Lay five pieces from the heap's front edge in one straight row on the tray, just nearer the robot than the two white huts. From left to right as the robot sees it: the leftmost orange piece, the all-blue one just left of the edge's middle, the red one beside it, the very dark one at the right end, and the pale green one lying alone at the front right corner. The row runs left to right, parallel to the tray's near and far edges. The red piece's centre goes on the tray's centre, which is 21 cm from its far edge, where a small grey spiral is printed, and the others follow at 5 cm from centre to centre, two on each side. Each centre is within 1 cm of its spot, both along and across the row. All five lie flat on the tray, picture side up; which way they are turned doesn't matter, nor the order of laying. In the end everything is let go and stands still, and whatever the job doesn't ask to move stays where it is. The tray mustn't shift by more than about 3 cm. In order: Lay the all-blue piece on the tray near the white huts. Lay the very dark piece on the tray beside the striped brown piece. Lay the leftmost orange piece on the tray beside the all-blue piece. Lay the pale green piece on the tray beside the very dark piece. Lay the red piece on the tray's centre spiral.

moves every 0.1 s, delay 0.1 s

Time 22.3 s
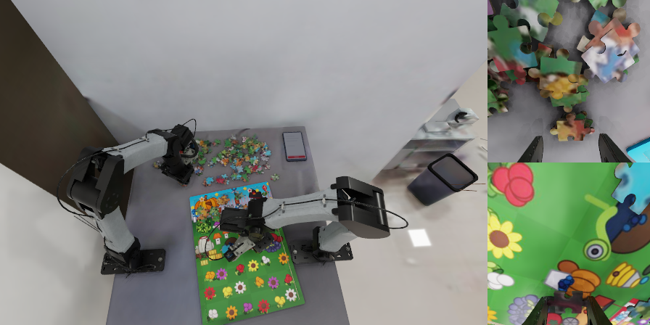C558 R506714305500600500437500578037 L438713363499600499586500450051

R502507500 L501504501
R503507500 L500505500
R503506500 L500504499
R502505500 L500504499
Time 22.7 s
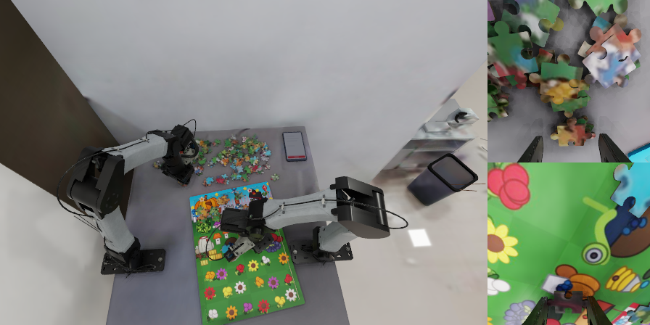C558 R506715305499600501437499578037 L438714363500600500587500450051

R502504500 L500504499
R503504500 L501504500
R503504500 L500504499
R503504500 L500503499
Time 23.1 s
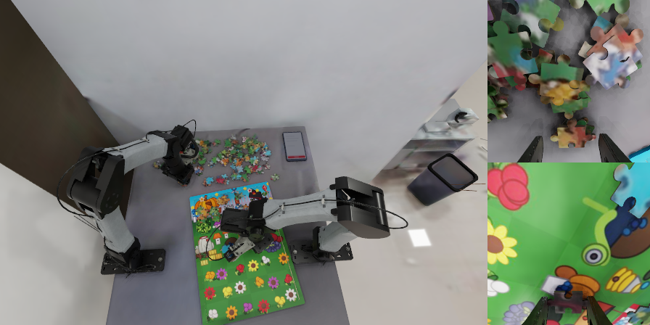C558 R506715305499600501437499578037 L439714364500600501587500450051

R502504500 L500503498
R502504500 L500503499
R502504500 L500503498
R502504500 L500503498
R503504500 L500503499
R503503500 L500503499
R502503500 L500503499
R502503500 L500503499
R502503500 L500503499
R502503500 L500503499
R502503500 L500503499
R502503500 L500502499
R501502500
hold
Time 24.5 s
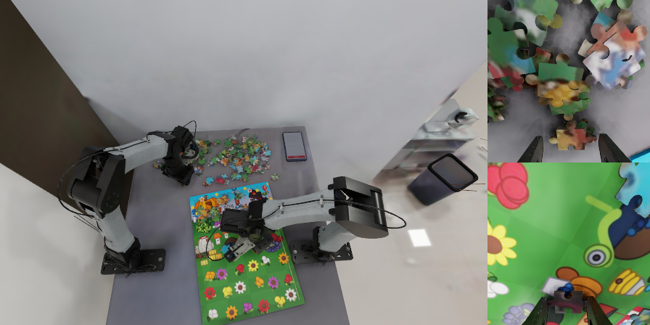C558 R506716305500600500437500578037 L438715363500600500586500449051

hold
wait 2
R500500500500500500516 L500500500500500500495
R500500500500500500516 L500500500500500500495
R500500500500500500509 L500500500500500500491
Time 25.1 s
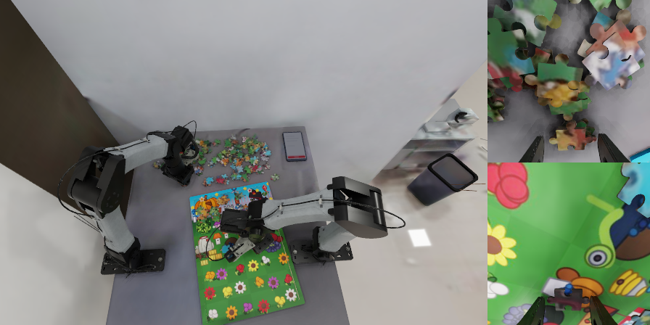C558 R507716305500600500437500578051 L438715363500600500586500449047

L500500500500500500491
L500500500500500500491
L500500500500500500491
L500500500500500500491
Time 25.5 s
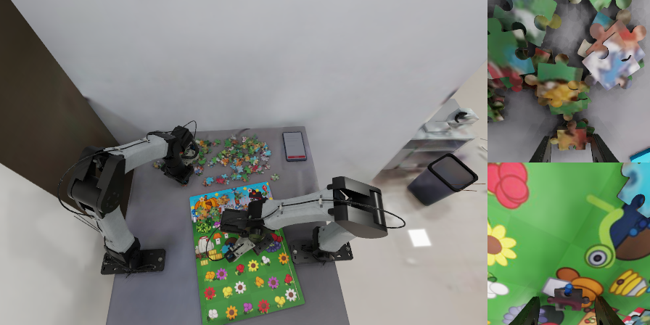C558 R507716305500600500437500578052 L438715363500600500586500449036

L500500500500500500492
L500500500500500500495
R490488502501500504500 L505488509504500498506
R479476504501500508500 L510476519508500497500
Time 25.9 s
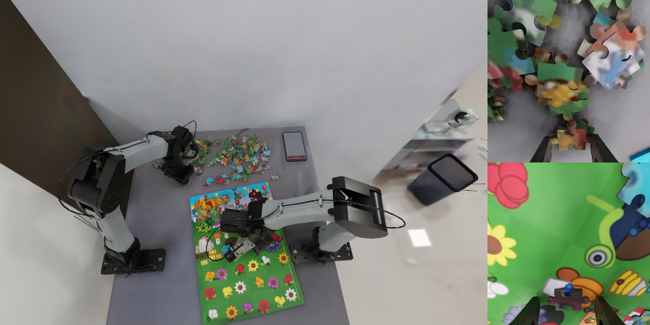C558 R507716305500600500437500578052 L438715363500600500586500449036

R481462510502501508500 L512462513507500497500
R486452515502501508500 L513451505506500497500
R502458532502502505500 L519455476504499497500
R512467547502502504500 L529459455505499497500
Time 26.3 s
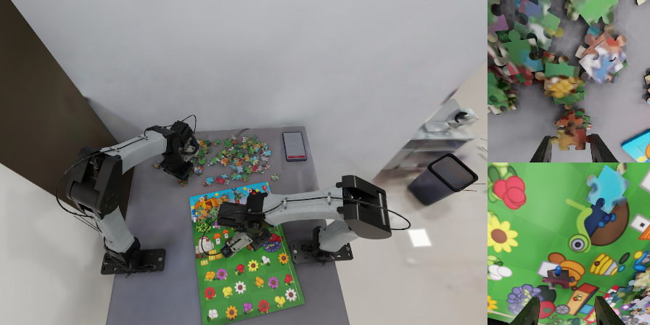C558 R505706309497600501440498580052 L440707363500600501586500449036

R522480555501501501500 L532472436503499498500
R525487557501498500500 L527486425499497500500
R525492555501496500500 L522496424498494501500
R526495554500495500500 L521498425498493501500
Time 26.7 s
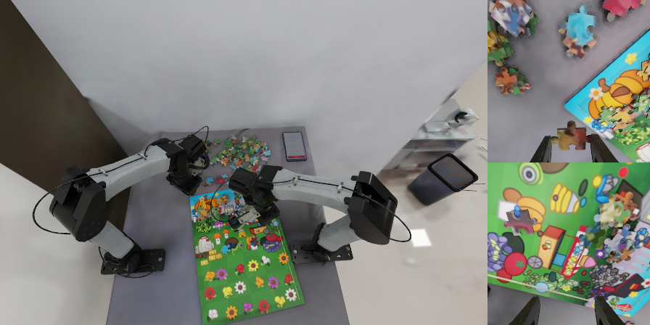C558 R514703329499600501448499585052 L452703340500600501583500444036

R524497556500495500496 L522496429500492500500
R522497559500495500500 L525495432501491499500
R519497560501495501500 L526496434501490499500
R519499560501496501500 L526498434501490499500
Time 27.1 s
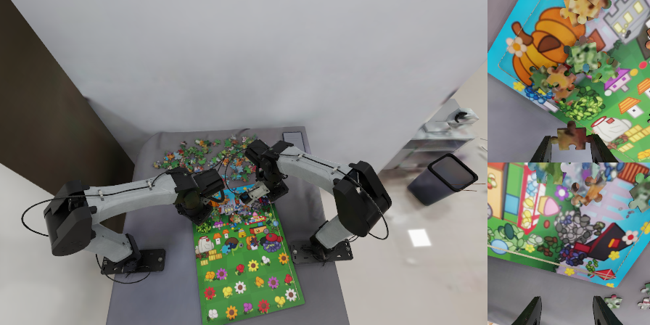C558 R522704348502600499451502587048 L462703316499600499582501442036

R517503554502496501500 L521503444501490498500
R514506550502497502500 L518507453501490499500
R509510536502498501495 L512514469501490500500
R505513526502499501495 L507518479501492501500
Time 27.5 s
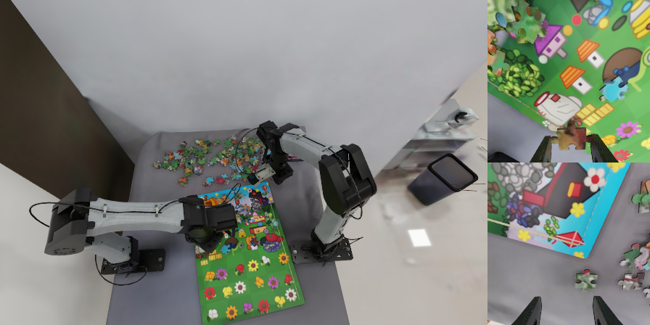C558 R528707363501600498452502588046 L470706299500600499583499445036

R501512515 L502516489501493500500
R501511510502500501500 L499514494501495500500
R501509506 L499511497501497500500
R502510501499501500500 L499509497
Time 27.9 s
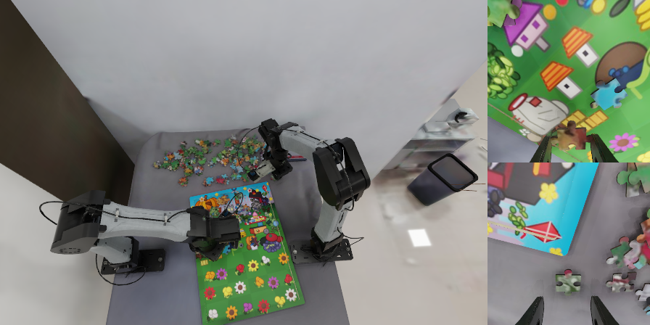C558 R527711367500600501452499588044 L470711297501600499586499449036

R503509498 L499506497
R503508499 L499504497
R502505499 L500502498
R502504499 L500501498
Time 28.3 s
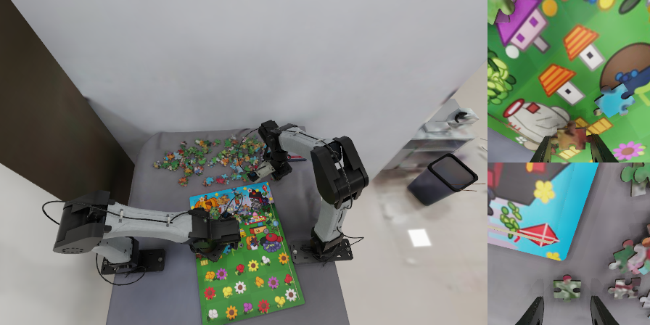C558 R527713367500600500452500588044 L470713297500600499586499449036

R502503499 L500500498
R502502500 L500500498
R502502500 L500500498
R502502500
R502502500
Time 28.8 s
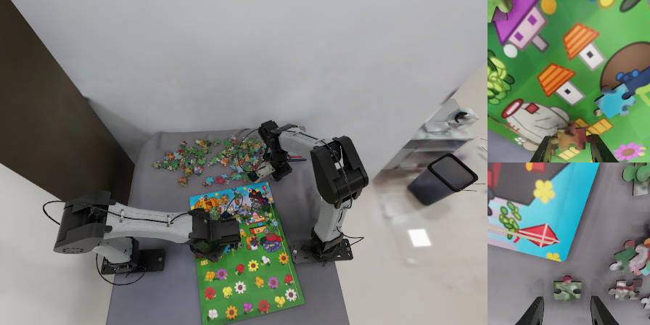C558 R527713367500600500452500588044 L470713297500600499586499449036

R502502500
hold
hold
hold
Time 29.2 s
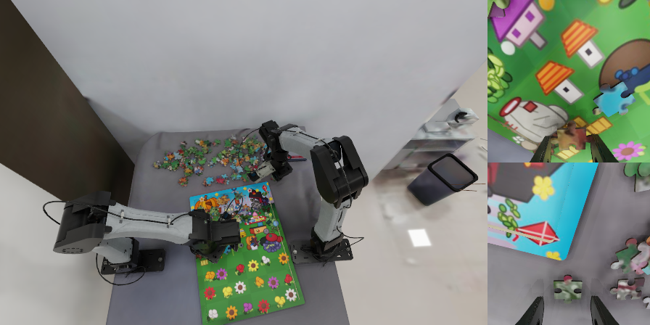C558 R528714367501600500452500588044 L470713296500600499586499450036

hold
hold
hold
hold
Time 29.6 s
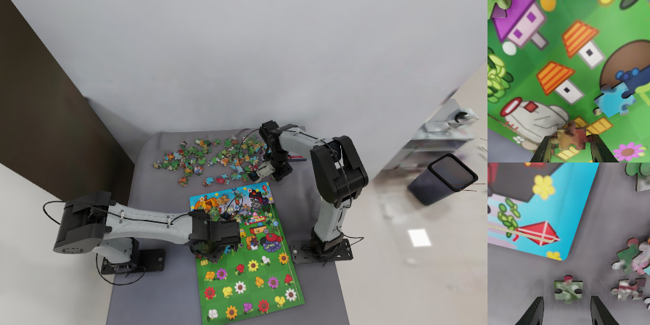C558 R528714367501600500453501588044 L470713297500600500586500450036

hold
R499503500 L500502500
R500506501500501500500 L499505500
R500507500 L498506500
R500506499 L498506500
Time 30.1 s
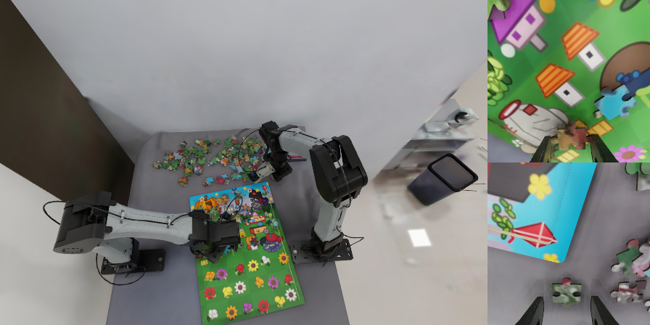C558 R528715367501600500453500588044 L470715297501600500586499450036

R500504499 L499505500
R500503500 L499504500
L499503500
L499502500
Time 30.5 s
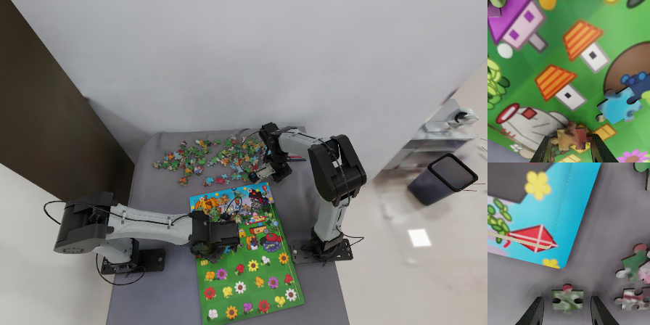C558 R528717367501600500453500588044 L470716297501600500586499450036

hold
hold
hold
hold
hold
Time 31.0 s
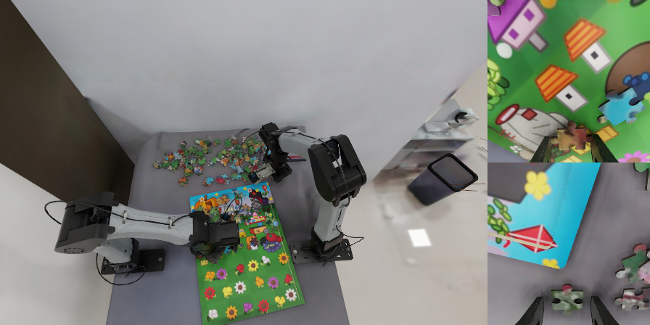C558 R528717367501600500453500588044 L470716297500600500586500450036

hold
R500501500500501500495 L500500500500500500516
R500501500500500500495 L500500500500500500516
R500501499500500500491 L500500500500500500509
R501501498500500500491
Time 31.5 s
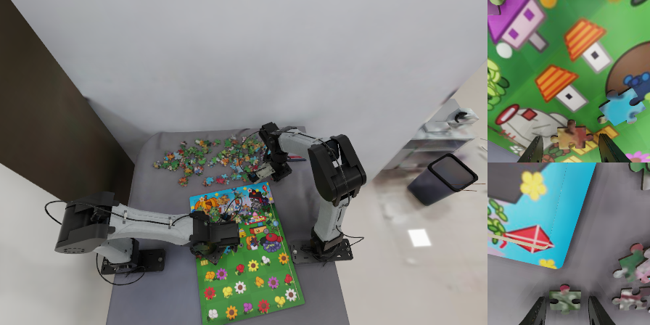C558 R528717368500600500453500588037 L470716297500600500586500450051

R501501498499500500491
R501501498499500500491
R500501498500500500491
R500501498500500500491
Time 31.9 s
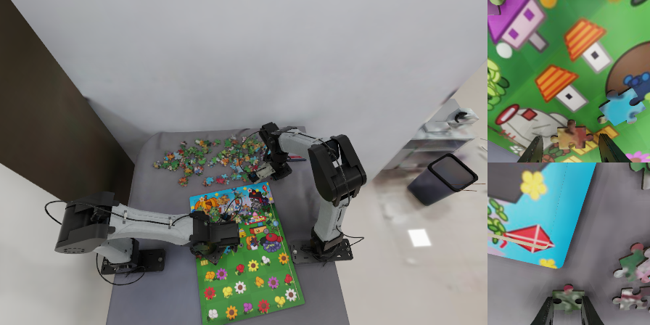C558 R528717368500600500453500588026 L470716297500600500586500450051

R500501498499500500492
R500501498499500500495
R500501498500500500506
hold
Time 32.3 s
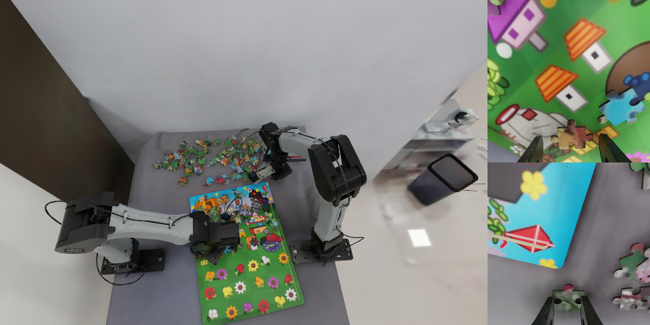C558 R528717368500600500453500588026 L470716297500600500586500450051

hold
R500501498
R500501498
R500501498
hold
R496489508503500501500 L511488501500500496500
R492477518507500503500 L522476502500500492500
R493462513507500503500 L521462507500502492500
R495449506506500503500 L516451512501503493500
R498451482505500502500 L504453531501506495500
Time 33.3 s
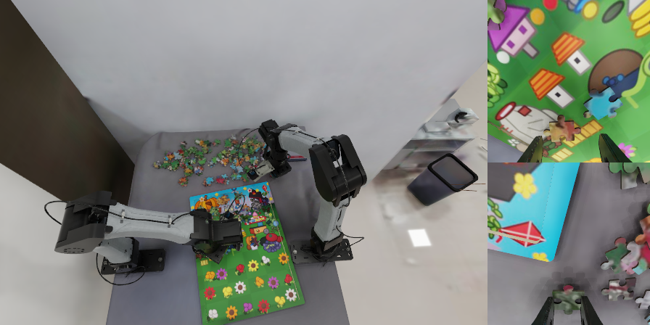C558 R528712368500600500453500588026 L472710298501600500586499449051

R497456466505500503500 L499458550501508496500
R497471447503500502500 L496471563501511498500
R497485436499500500500 L496481565501514498500
R496494433498500499500 L498489564500517499500
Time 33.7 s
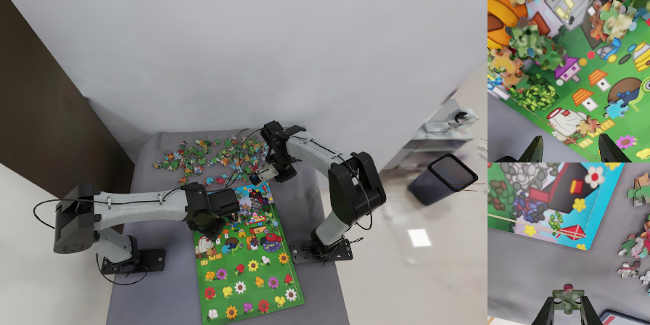C558 R528703353499600502452498588026 L469701316502600501585499447051

R495497434498501500500 L498496563499518502500
R491496438 L505497564499518501500
R487495442501504501500 L510495566500518499500
R483496444502505502500 L515496567501517498500
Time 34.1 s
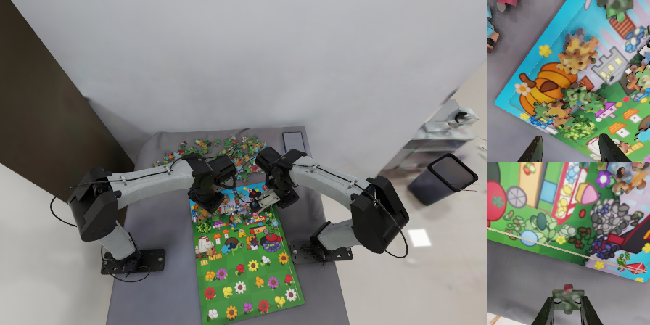C558 R526703331501600499449501586026 L468702337499600499579500438051

R482499445501506502500 L517497567501516498500
R482503451501507501500 L517502559501516498500
R483507457500508501500 L516505551501515498500
R487511470501509501500 L512509535501514499500
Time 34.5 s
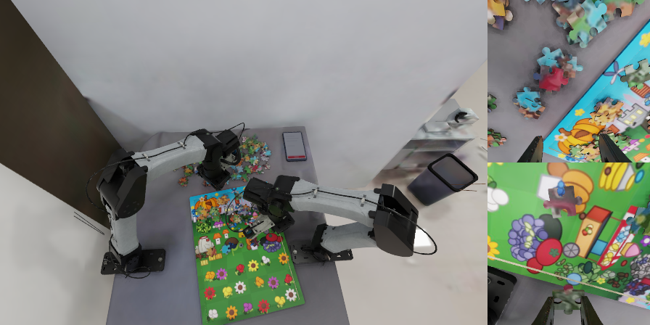C558 R521706313502600500447501585026 L473705357499600499570500429051

R489514481501508502500 L510511525501514499500
R495514490500506501500 L506510515501512498500
R498512494500504500500 L505509513501510498500
R499508497 L503505510501507498500
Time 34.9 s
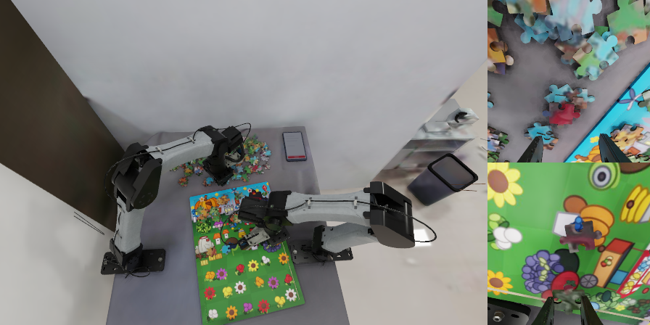C558 R519711309501600500453500588026 L475710361499600499561500421051

R498506497 L501506508501506498500
R499504498 L501505507501504498500
R498503498 L498505505
R498500498 L496504503
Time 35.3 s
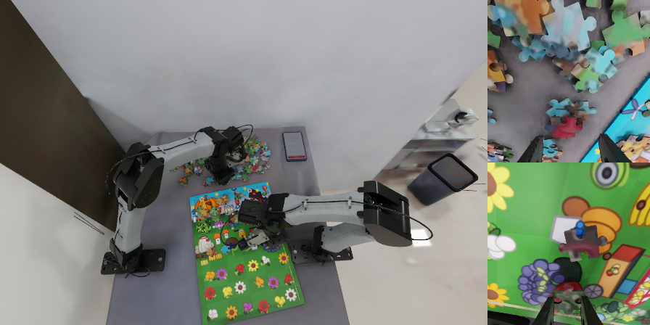C558 R519714308501600500454500589026 L476712363500600501558501418051

R498498498 L496503503
R498497499 L497502503
R498497499 L497502503
R498497499 L497502504
R498497499 L497501504
R498497499 L497501504
R498497499 L497501504
R498497499 L497501504
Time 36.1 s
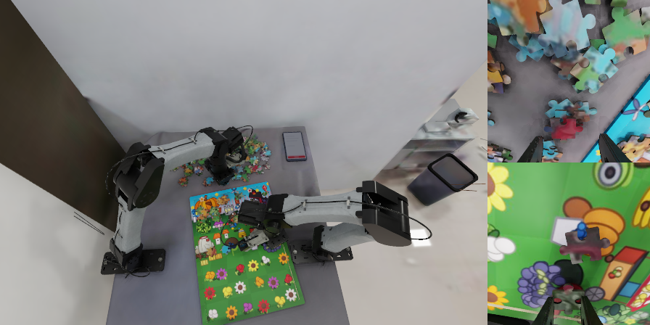C558 R519714308501600500454501589026 L476712362500600501557500418051

R498497500 L497501504
R498497500 L498501503
R499497500
R499497500
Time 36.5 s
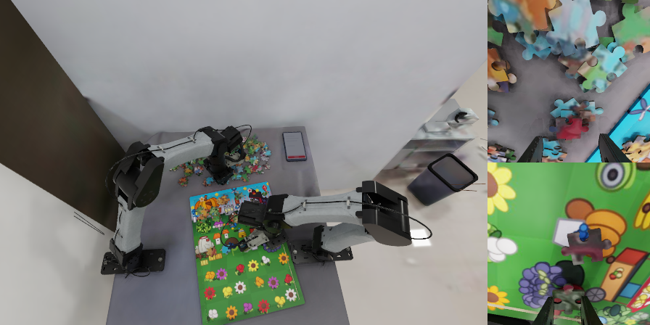C558 R519714308501600500454500589026 L475712363500600500557500418051

R499498501
R499498501
R499498500
R500501500 L501502501500501500500
R500504500 L500505502500503500500
R501505500 L500506502
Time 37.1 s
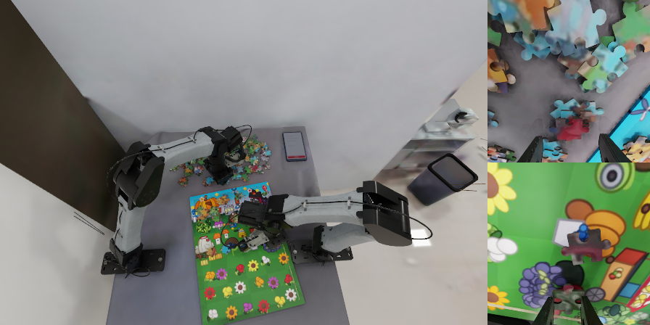C558 R519715308500600500454500589026 L475713363500600500556500417051

R501505500 L500506501
R500504500 L499505500
R500503500 L499505498
R501502500 L498505498
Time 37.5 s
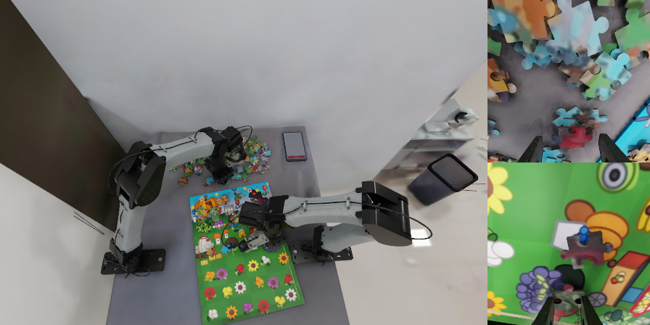C558 R519716308500600500454499589026 L475714364500600501555501416051

R501502500 L497504497
L497504497
L497503497
L498503498
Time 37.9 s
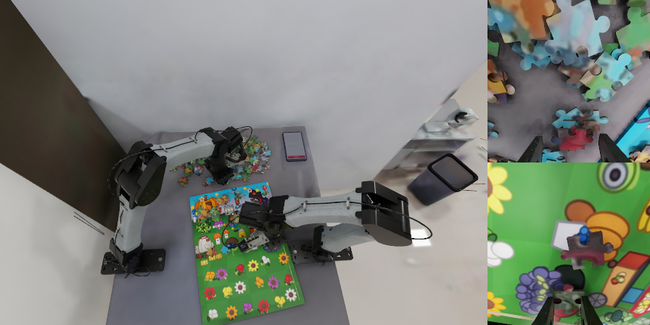C558 R519716308499600500454499589026 L475714364500600501555501416051

L498503498
L498503498
L498503498
L498503498
L498502498
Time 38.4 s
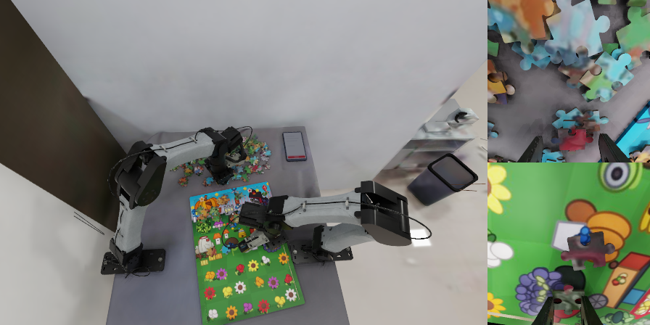C558 R519716308500600500454500589026 L475715364500600501555501416051

L498502498
L498502498
L498502498
L498502498
L498502498
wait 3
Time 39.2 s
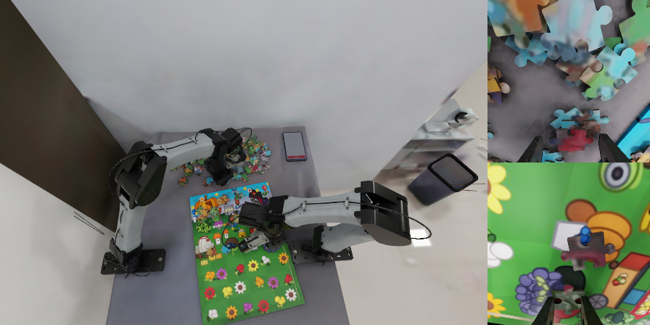C558 R519716308500600500454500589026 L475715364499600500555500416051

hold
R500500500500500500518 L501499500500500500495
R500500500500500500518 L501499500500500500495
R500500500500500500510 L501499500500500500491
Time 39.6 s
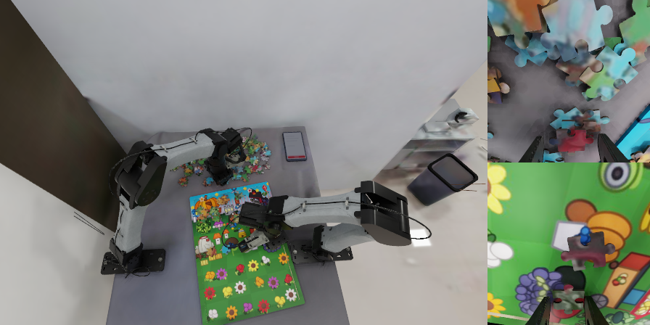C558 R519716308500600500454500589043 L475715364499600500555500416047

L501499500500500500491
L501499501500500500491
L501499501500500500491
L501499501500500500491
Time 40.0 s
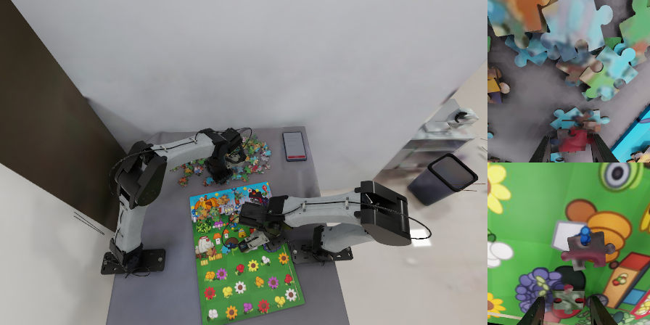C558 R519716308500600500454500589043 L475715364499600500555500416036

L501499501500500500492
L501499501500500500495
L501499501500500500495
L501499501500500499506
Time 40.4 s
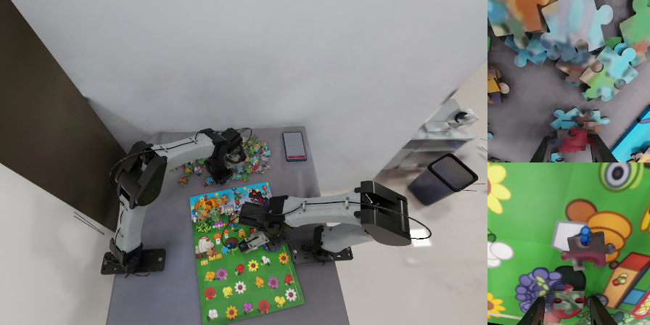C558 R519716308500600500454500589043 L475715364499600500555500416036

L502499501
L501499501
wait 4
R490488503501500504500 L507486507503500497500
R480476506502500508500 L514474514506500494500
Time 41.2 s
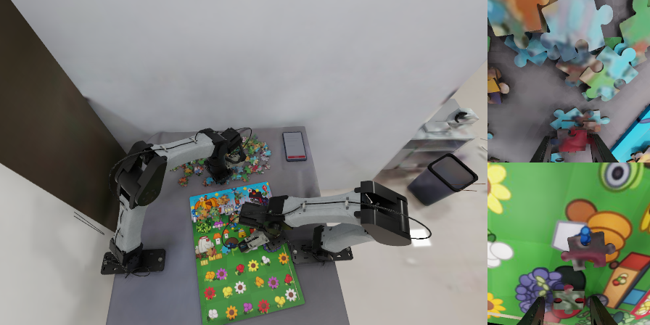C558 R519716308500600500454500589043 L475715364500600500555500416036

R485464509502506508500 L509462508506500494500
R493456511502512507500 L498456497504500496500
R511463514501523505500 L484458470502500498500
R522471517501532503500 L480457453503500497500
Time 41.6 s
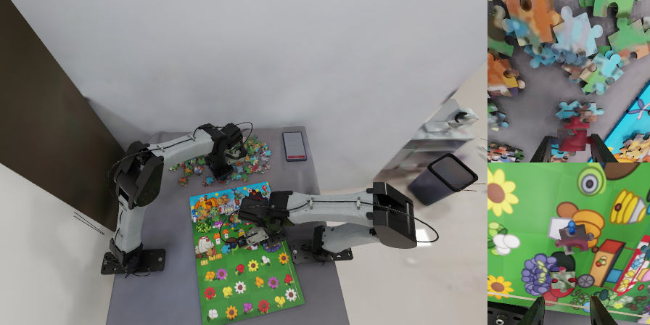C558 R519707310497600501462498592043 L475708364502600502555501416036

R531479519500537502500 L480470433501499499500
R533483519500539501500 L487484421499499500500
R535488519500539500500 L496497418498498502500
R538491517499538499500 L501501420498497502500
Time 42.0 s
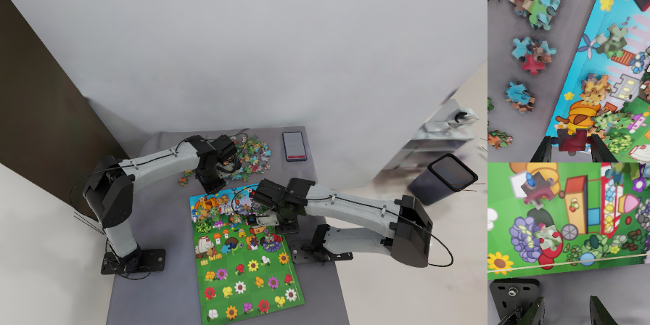C558 R531702316499600501502499600043 L471702340500600500552500414036

R535491520499538500500 L513500426499495501500
R533490522500537500500 L521498431500494499500
R528489525500536501500 L531499437501493498500
R524486529501535501500 L536501440501492498500
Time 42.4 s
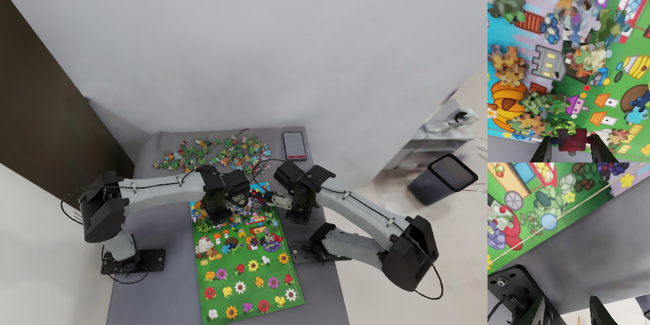C558 R543700324501600499544500590043 L478703317498600499549500413036

R515483536502535501500 L539506453501492498500
R509484539502536501500 L540509464501492498500
R499487536502532501500 L530512477501493498500
R492488534503529501500 L524513484501494497500
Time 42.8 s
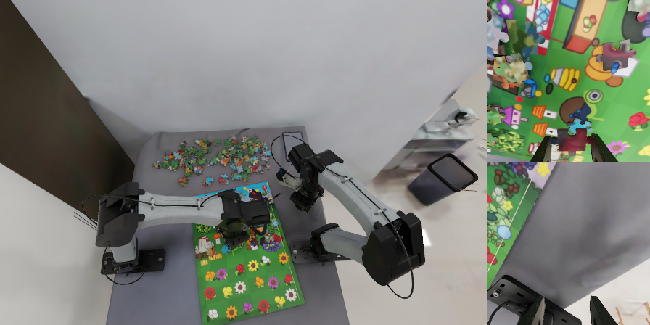C558 R547698334502600497573501569043 L490707304498600500552501415036

R492489524504521501500 L515512490500496498500
R495491515504514501500 L510510493500497498500
R498492509503508501500 L507507494
R498492508503504501500 L505506494
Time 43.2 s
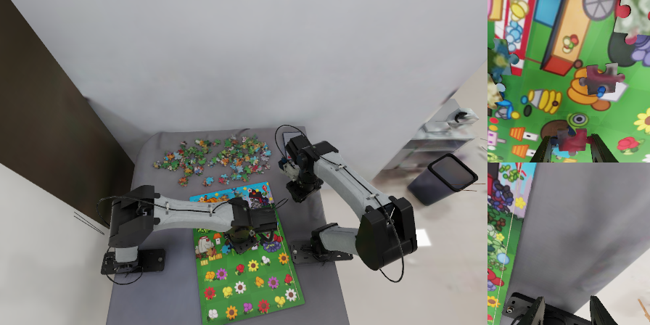C558 R545697338501600497583500556043 L494711304499600500555501416036

R498492508503503501500 L502506494
R498492508504502501500 L499507494
R498492508504502501500 L498505494
R498492508504502501500 L497504494
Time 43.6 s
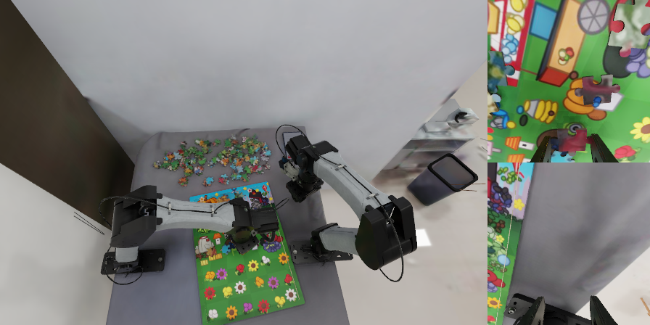C558 R545697338502600497583500555043 L495712304501600500555500416036

R498492508504502501500 L496504493
R498492508503501501500 L496504493
R498492508503501501500 L496504494
R498492508504501501500 L496504494
R498492508504501501500 L496504494
R499492508503501501500 L496504494
R498492508503501501500 L496504494
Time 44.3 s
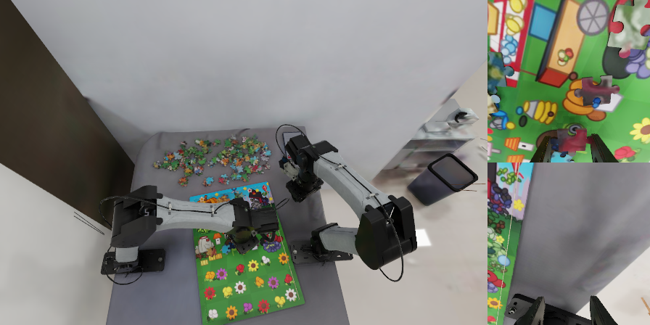C558 R545697338502600497584500555043 L495713303501600500555500416036

R498492508504501501500 L496503495
R498492508504501501500 L498501497
R499492507504501501500
R499492507504501501500
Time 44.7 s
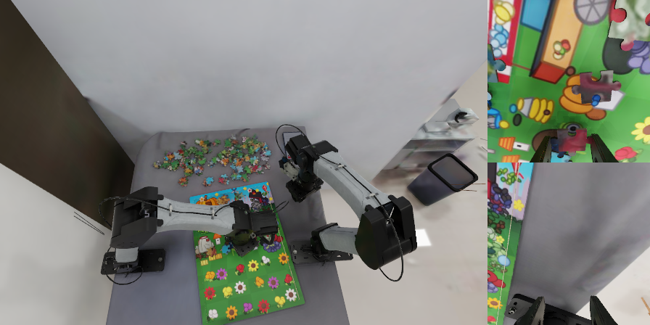C558 R545697338502600497584500555043 L494714302499600500555500417036

R499492507504501501500
R498492508504501501500 L499502499
R498492507504501501500 L499505499
R499493507503501501500 L498506500
R499493506503501501500 L499505500
